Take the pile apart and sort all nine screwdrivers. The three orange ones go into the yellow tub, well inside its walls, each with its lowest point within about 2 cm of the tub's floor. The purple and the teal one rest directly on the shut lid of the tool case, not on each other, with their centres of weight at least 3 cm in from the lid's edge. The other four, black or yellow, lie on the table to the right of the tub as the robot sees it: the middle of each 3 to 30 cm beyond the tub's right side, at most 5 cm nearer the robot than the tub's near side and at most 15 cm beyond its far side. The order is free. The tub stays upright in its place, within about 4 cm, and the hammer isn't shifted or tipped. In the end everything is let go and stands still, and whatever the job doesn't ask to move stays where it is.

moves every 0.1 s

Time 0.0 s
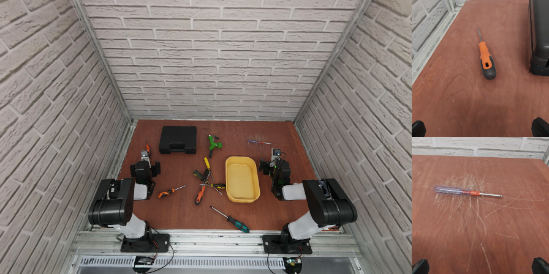C551 R592702378511539592599492492093 L424705373470545584595517524092

R500496500 L503499496496502502500
R500492500 L506497492492504504500
R496480499498499498500 L515491482481510508490
R493468498497497497500 L523486476473516512490
R480461494491492491493 L531483466463525515484
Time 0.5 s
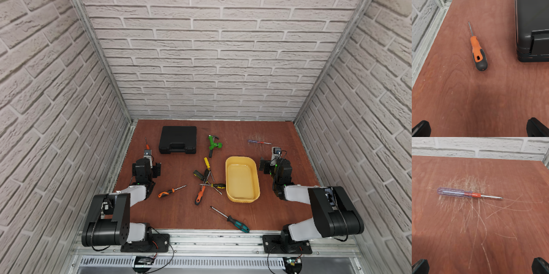C551 R592699377510540591599491493093 L428702370474552581596524515083

R470465488483488486493 L535491454453532517490
R456485477472480478488 L537501441446538516484
R451504467463475473492 L539506432443543514489
R449520459459469470487 L539504427445547510484
R449524454458465469491 L540499425447551506490
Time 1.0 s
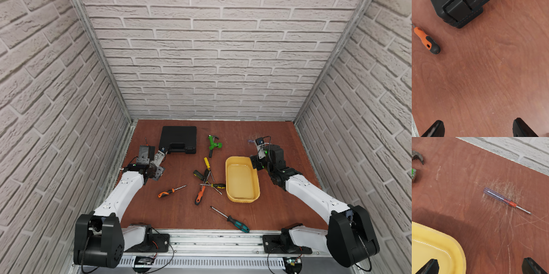C551 R572683374495557582593474524076 L441692359491583555584536459059

R450524453461461472487 L538498429453550502487
R448523452463457476491 L535495433459547498492
R447519452466453481487 L527495444468537495493
R444514452469450486491 L520494455476528494500
R442510452472447492487 L513495469484518495500
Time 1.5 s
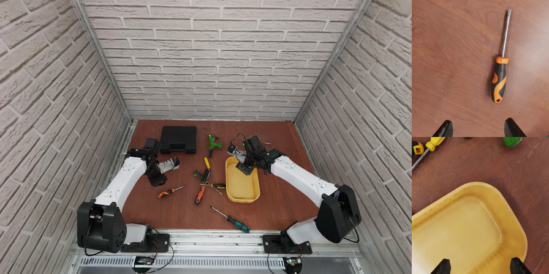C551 R549687362481587546557472577055 L452690341508599514551508414044

R441508452474446497491 L509495479490511496500
R446506454477449501489 L507495487494507497500
R450504457480452505494 L505495491496504498500
R463502463484462506494 L505495493497503498500
R473500470488471506500 L505495494497502498500
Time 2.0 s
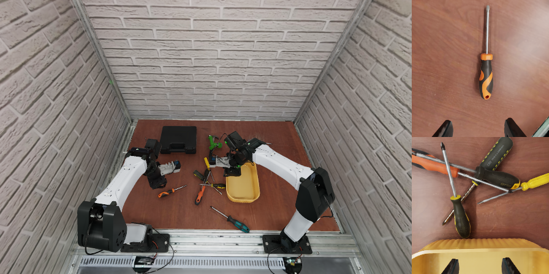C551 R527690351465593508503493600040 L454690337511599507544502410044

R486498478491482504500 L504496496498502498500
R492498484494489503500 L502498497
R496498488495494502500 L501499498
R497499491495496501500
R498500491495497500500
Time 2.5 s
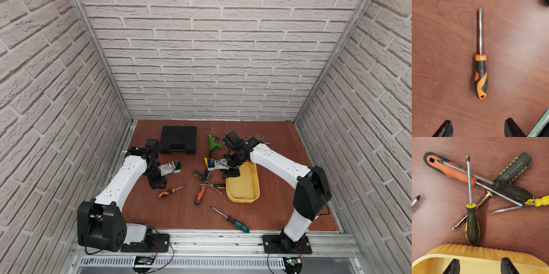C551 R524689348462592499490497599039 L455689336513599505542499409044

R498500492496497500500
R498500494497498500500
R499500495
R499500498
hold
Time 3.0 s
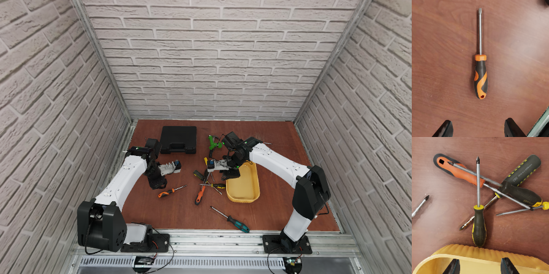C551 R523689346462592495487500599039 L455689336513599505542499409044

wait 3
R497505500
R493510499
R484524497
R478536496
R478548495
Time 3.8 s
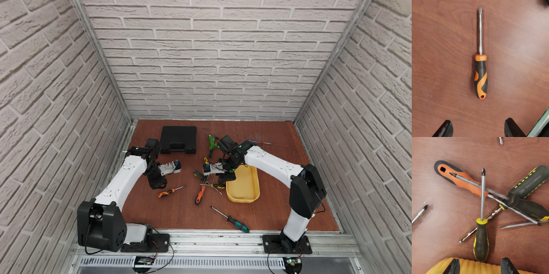C551 R518695343461592493484501599039 L455689336513599505542499409044

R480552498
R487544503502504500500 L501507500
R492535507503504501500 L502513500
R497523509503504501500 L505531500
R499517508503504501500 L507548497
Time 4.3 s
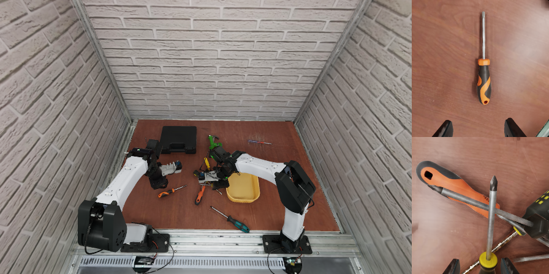C551 R513709342461592492484502599039 L456693337513599506541500409044

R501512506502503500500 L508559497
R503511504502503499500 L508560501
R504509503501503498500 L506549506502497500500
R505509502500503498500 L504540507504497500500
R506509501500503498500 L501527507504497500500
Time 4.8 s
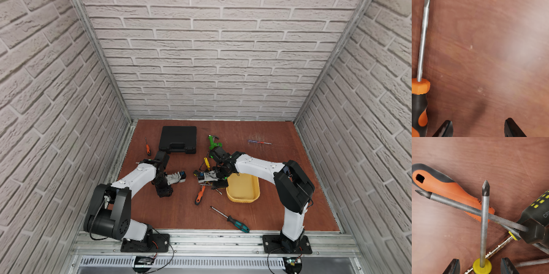C551 R512710343460591493484500599039 L458713336513599503541497409044

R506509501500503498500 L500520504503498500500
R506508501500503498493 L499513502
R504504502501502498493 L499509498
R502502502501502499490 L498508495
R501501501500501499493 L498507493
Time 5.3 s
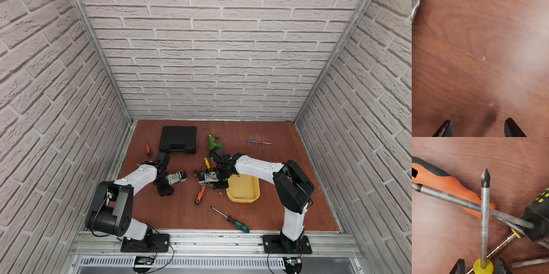C551 R513712343461592494486500599028 L459715339514599507541500409044

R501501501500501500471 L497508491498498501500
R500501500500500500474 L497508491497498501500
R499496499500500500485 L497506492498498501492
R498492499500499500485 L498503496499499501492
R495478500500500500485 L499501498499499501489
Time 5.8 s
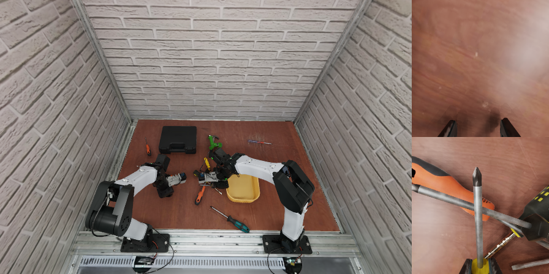C551 R513712343462592494487500599017 L458717337513599505543499410035

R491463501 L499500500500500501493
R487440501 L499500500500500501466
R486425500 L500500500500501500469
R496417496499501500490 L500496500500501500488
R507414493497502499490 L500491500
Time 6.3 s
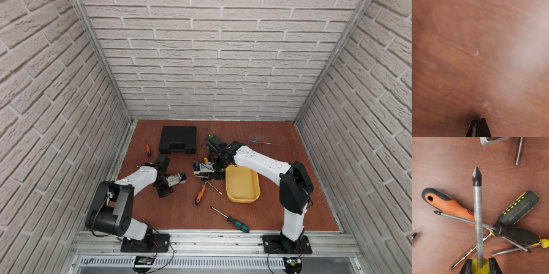C551 R507691346460592496487498599017 L458717336513599505543499410000

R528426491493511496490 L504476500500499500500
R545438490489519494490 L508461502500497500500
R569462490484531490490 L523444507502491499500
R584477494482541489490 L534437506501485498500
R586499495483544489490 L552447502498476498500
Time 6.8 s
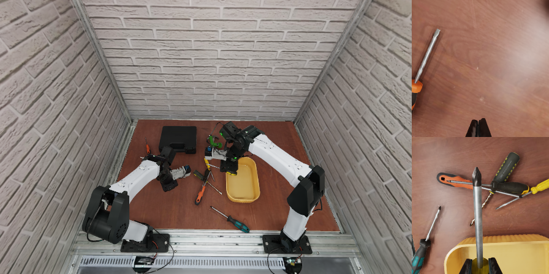C551 R526676347466594495520512597017 L467702339514599508548501412000

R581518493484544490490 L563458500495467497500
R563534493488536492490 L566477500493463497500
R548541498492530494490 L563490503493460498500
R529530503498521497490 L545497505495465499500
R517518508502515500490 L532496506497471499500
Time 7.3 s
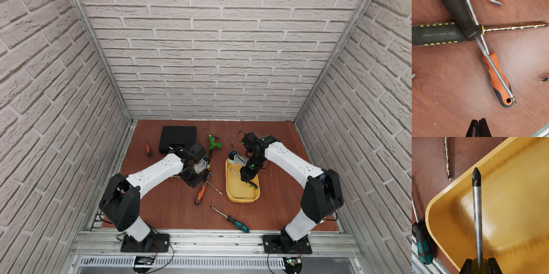C551 R549692343477597488559524578016 L492695339514599506571494430000

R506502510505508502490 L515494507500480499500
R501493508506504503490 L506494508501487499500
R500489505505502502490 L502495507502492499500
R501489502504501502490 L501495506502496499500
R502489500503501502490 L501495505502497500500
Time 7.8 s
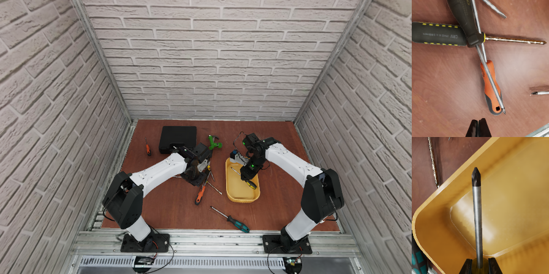C551 R550695345476597492564522574016 L495695340513599506582493443000

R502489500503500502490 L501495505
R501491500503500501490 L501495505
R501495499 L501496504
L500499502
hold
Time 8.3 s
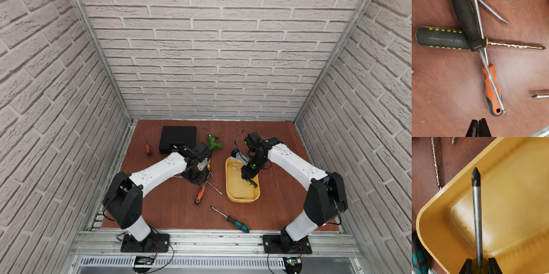C551 R551692346474596496564520574016 L495694341513599508583494445000

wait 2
R509501500499503499490 L498500501499496500514
R518502501498505498490 L495499502498492500506
R539505502497512495490 L489499506496479501505
R556507503496517493490 L483498509494469501500
R573509502495522491490 L476498513493456502508
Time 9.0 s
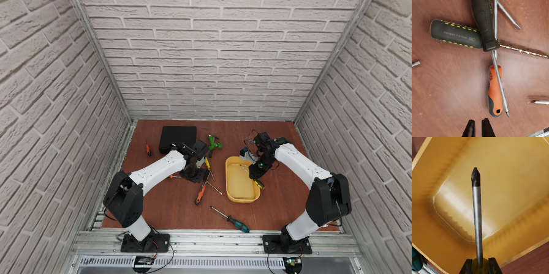C551 R563694347478597496575520563016 L493693343511599507592492462006

R582510503495525489490 L471497513493448503507
R586511502495526488490 L469497513493443504511
R586512502495525488490 L467497512493440505507
R585513502496524488490 L467498512494438505510
R585515502496524488490 L466498511495438506507
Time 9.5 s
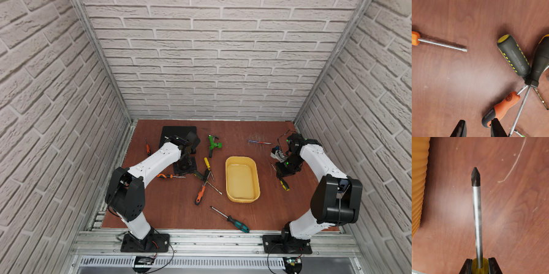C551 R598697348490599498596511526016 L481691351503600506595495531022

R578521503496522489490 L466498511496438506510
R572524507497520490490 L466498511497437506507
R555530511499514491490 L465498511498437507510
R541535512501509493490 L464498510499437508507
R525538512502504495490 L467498508500442508509
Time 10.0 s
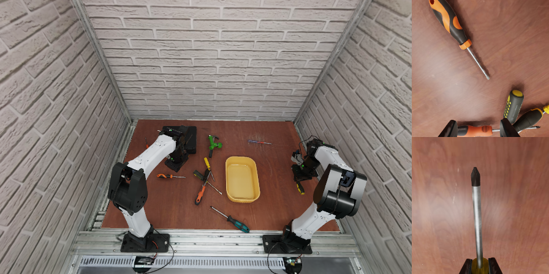C551 R621707348498600496600502502016 L469689358494600503548500588037

R514541508501503497490 L469498506500447508505
R508536506 L476499502500459507505
R506529506 L480500499499469506500
R505519506 L486501495498480505500
R505514505 L490501494498488504500
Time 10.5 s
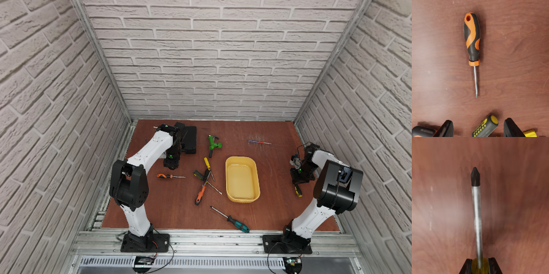C551 R623716350499600497600501501016 L463688361488599502507499600043

R504511502 L493502494497494503500
R503511500 L494502494497497503500
R502510499 L494502494497498503500
R502510498 L494502494497499503500
R502509498498501500515 L495501495497499502500
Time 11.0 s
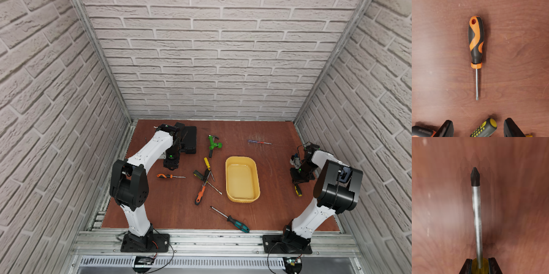C551 R624717350500600498600500501017 L462689360487599501503500600043

R502509498498500500515 L496501496
R501502498498500500513 L497501498
R501494499
R497473500
R494455500
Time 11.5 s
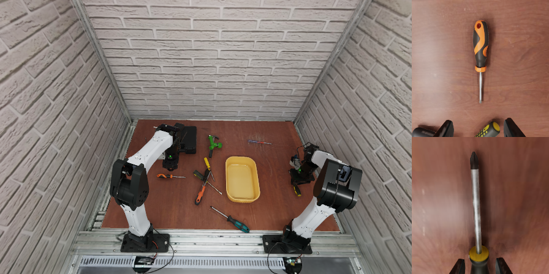C551 R624716349499600495600501501030 L461689360486599498502502600043

R481435502502502499500
R468422501503502498500
R444428497503503499500
R428441492501505500500
R414463487500508501506
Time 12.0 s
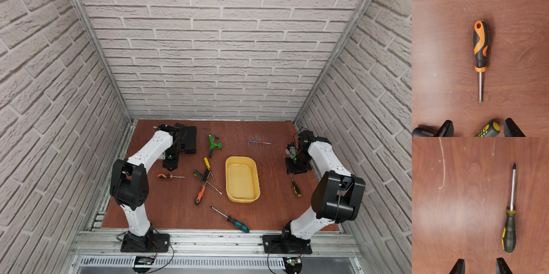C551 R607694352502600500600498501031 L461689360486599499502502600043

R409476488501511501506
R407485491503513500507
R407490492504515500500
R408492494505517499505
R408492498506518499500
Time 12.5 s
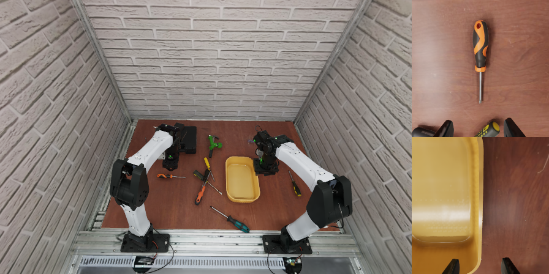C551 R570690348502600501600498498040 L461689360486599499502502600043

R408493503507518499500
R407495504507518499500
R408495503507517500505
R408494502507517500505
R416494500506515499505
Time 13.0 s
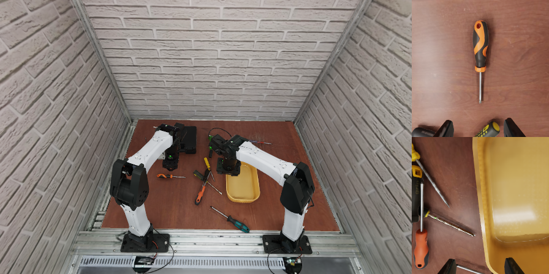C551 R525690348502600508599499485046 L461689360486599499502502600043

R424494499506514499500
R447495498504512498500
R466495498503510497500
R488495497502507496500
R499494498502505496500
